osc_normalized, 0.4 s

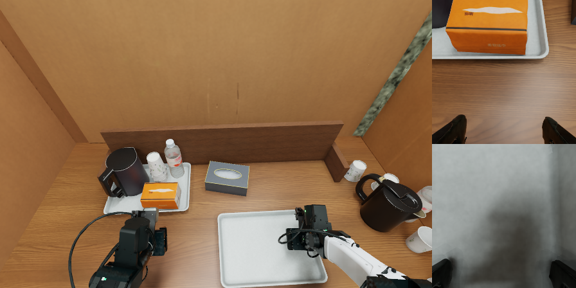R 225 -265 17, 35 -1 -94, -4 -100 0, 70. L 216 233 153, 71 1 -70, 1 -100 0, 54. Camera -43 31 820, 69 0 -73, -2 -100 -2

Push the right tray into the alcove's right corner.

[0.055, -0.310, 0.008, 0.005, 0.003, 0.000, -0.59, 0.000, 0.000, 0.000, 0.000, 0.000, 0.000, -0.24]
